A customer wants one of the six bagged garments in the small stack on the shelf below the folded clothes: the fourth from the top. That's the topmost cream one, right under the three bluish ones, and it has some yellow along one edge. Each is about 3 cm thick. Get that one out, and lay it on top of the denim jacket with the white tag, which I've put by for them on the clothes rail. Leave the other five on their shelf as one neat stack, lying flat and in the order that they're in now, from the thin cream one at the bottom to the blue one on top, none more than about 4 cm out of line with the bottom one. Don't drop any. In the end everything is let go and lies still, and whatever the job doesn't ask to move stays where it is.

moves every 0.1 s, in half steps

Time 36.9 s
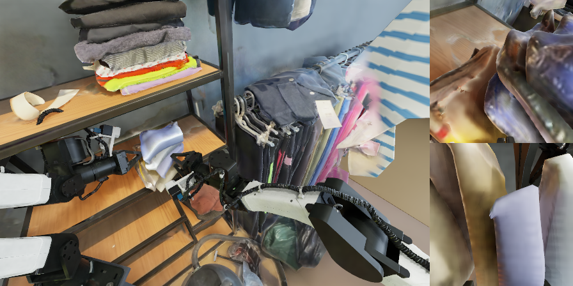C542 R456602348412494546508400502046 L430596351551539577585465461002

R500466500
R500466500
R498468501
R498472501
R498480501
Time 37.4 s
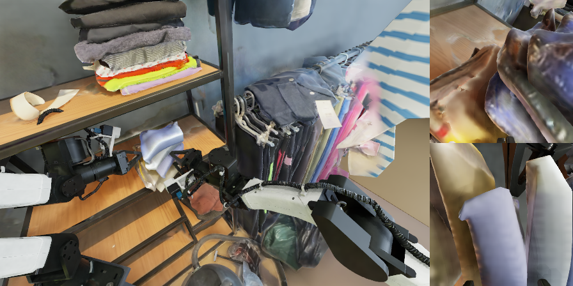C542 R456599348412493546508400501046 L430596351551539576585465461002

R500490500
R500494500
R500496500
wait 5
R501496502501500497500 L500502500
R500494500 L497504499
R500494500501500493500 L497506499
R501496502501500490500 L497506499
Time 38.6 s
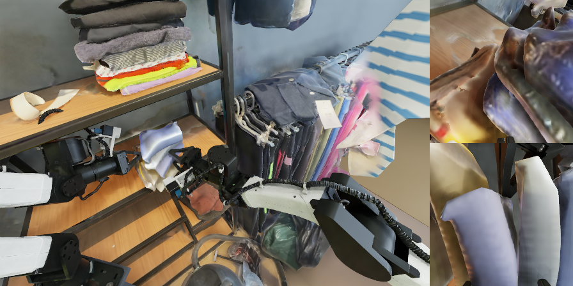C542 R456597348412494546507400501046 L429596351551539576585465461002

R501500502500500488500 L496508498
R501504502500500488500 L496508498
R501506502500500488500 L497510495
R501504502500500488500 L499510494
R501504502500500491500 L500510491
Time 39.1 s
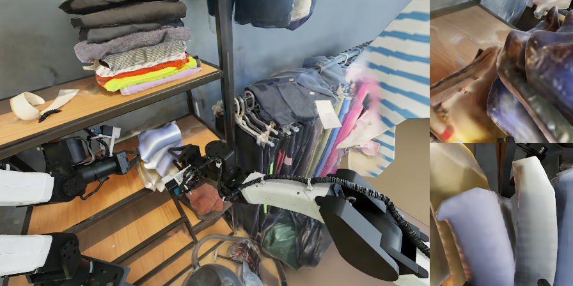C542 R455596348411500546501400501046 L428597352551539577585465462002

R503506501 L501510490
R503506501 L501510490
R503506501 L503510489
R503506501 L503510489
R503506501 L503510489
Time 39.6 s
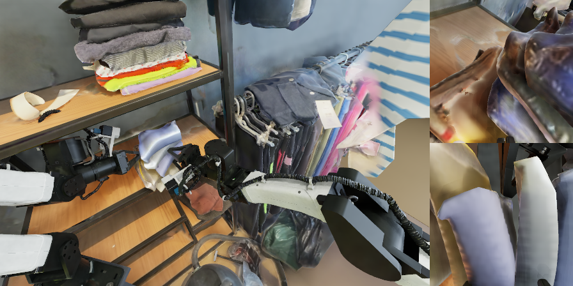C542 R455596348411501546499400501046 L428597352551538577585465461002

R501506502 L503510489
R501504502 L502510492
L501508493
L502508495
R500504500 L500506496
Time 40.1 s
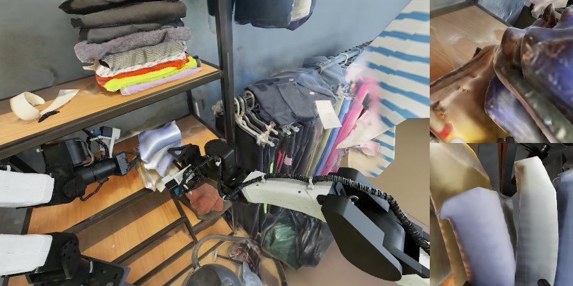C542 R455596348411501546499400501046 L429597351552538577585465460002

R500504500 L500506496
L501506497
L501504497
L501504497
L501504497
L501504497
L499504498
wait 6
R502504499
R506506499
R507508496
R509502495
R507484496505500504500
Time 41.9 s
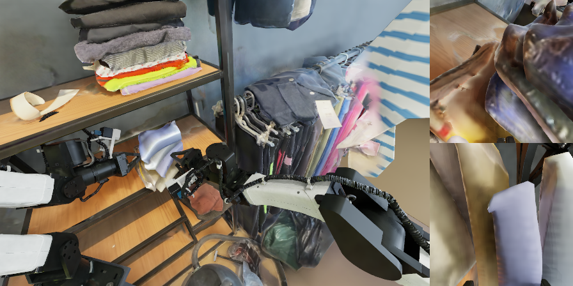C542 R457601348412505546496400504046 L429598351552539576585465460002

R503470498507500508500
R501468497507500508500
R499470498507500508500
R499468498507500508500
R499468498507500508500
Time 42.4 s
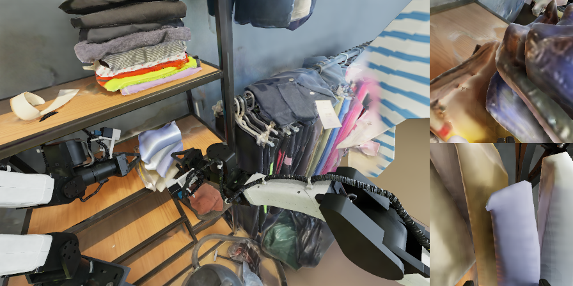C542 R457601348412505546496400503046 L429598351552539576585465460002

R499470498506500506500
R500474500506500506500
R500480500
R500490500
hold
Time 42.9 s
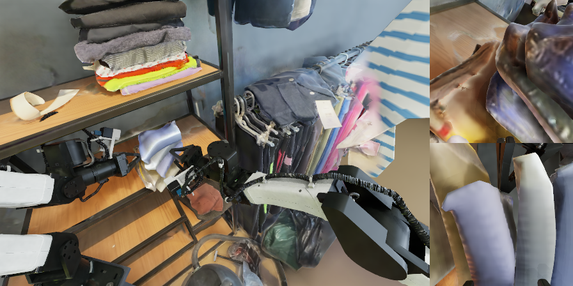C542 R457597348412500547500400500046 L429598351552539576585465460002

R499506498
R499508498
R500506500
R500506500
R500506500
R500506500
R500506500
R500506500
R500506500
R500506500
R500504500
R500504500
R500504500
R499506498
R500506500499500498460
R500504500499500498460
R499502498499500498476
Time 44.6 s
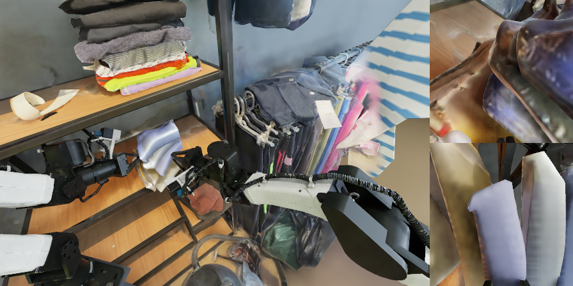C542 R457597348412501547499400500019 L429598350552539576585464461002

R500500500500500500482 L501496502
R500500500500500500482 L501496502
R499500498500500500482 L501496502
L501496502
L501496502
L501496502
L501496502
L499496503
L499496503
L499496503
L499496503
L499496503
L499496503
L499496503
L499496503
L499496503
L499496503
L499496503
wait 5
R501488502 L494490501
R502478499 L489480504502498499500
R503462498 L475480505500492500500
R503448498 L463486507498488501500
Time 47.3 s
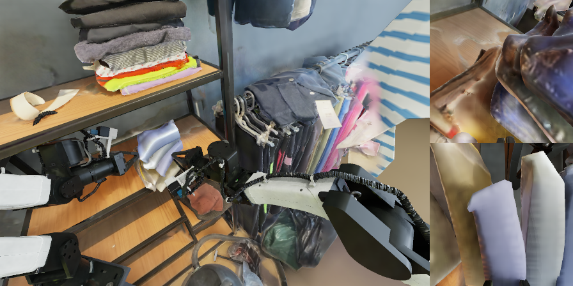C542 R458597347412502547498400501019 L426596351549538579586466462002

R504438500 L455494509497484499500
R502432499 L455498509496484500500
R500432500503500505490 L465498508497488499500
R501436502504500507490 L469498506497490499500
R499438503507500508490 L473498506497492499500
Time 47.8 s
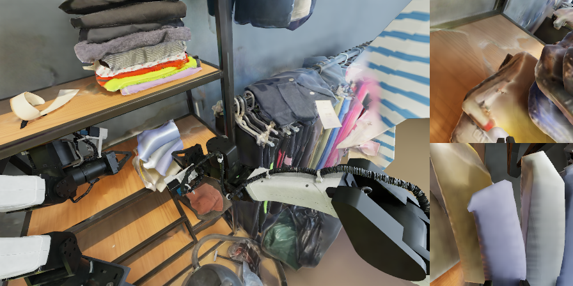C542 R458596347412507546494400504019 L419596352541538583589466471002

R499438503508500509490 L473498506497492499500
R499438503509500511490 L480498505497494499500
R499438503509500511490 L481498504497494499500
R499440503509500511490 L481498504497494499500
R499444503508500509490 L480498505497494499500
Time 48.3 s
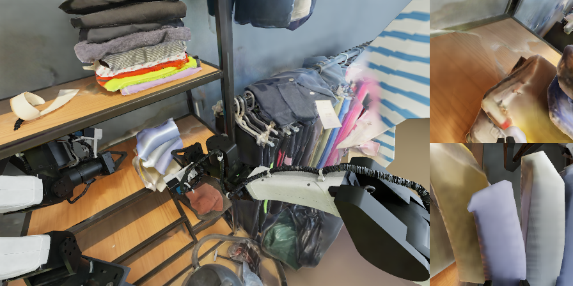C542 R458593347412506546495400504019 L415596352537538585591466475002

R499452503508500509490 L481498504
R499466503507500508490 L489498504
R499480503504500507490 L495498503
R499488503
R499490503
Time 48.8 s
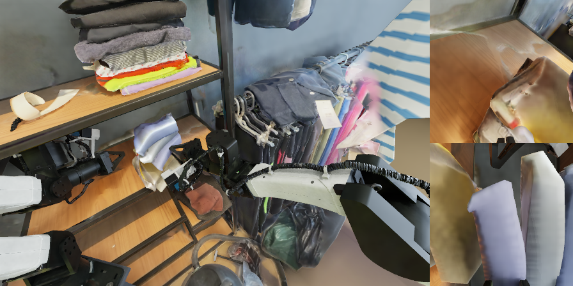C542 R458589347412504547497400502019 L413596352535538586591466477002

R499490503 L499498503
R499492503
R499494503
hold
R501508502
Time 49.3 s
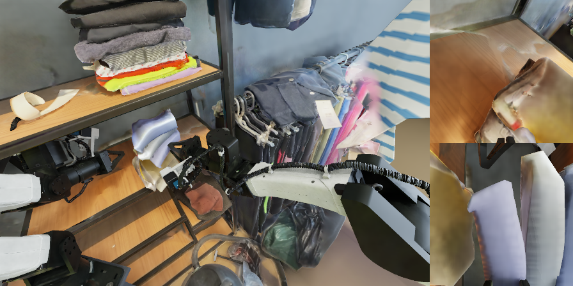C542 R458586347411500547500400500019 L412596353535539585591465478002

R500514500
R500516500
R500516500
R500516500
R500516500
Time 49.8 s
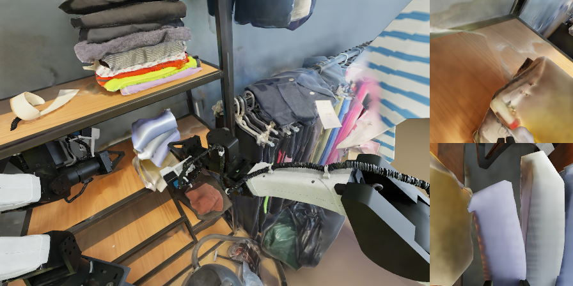C542 R458586347411500547500400500019 L413596352536539585591465477002

R500516500
R500516500
R500516500
R500516500
R500516500
R500514500
R500514500
R500514500
R500514500
R500514500
R500514500
R522514511498504497490
R543514519498508497490
R568514531498514497490
R585492537502518499490
R565440530509516508490
R570436534507518505490
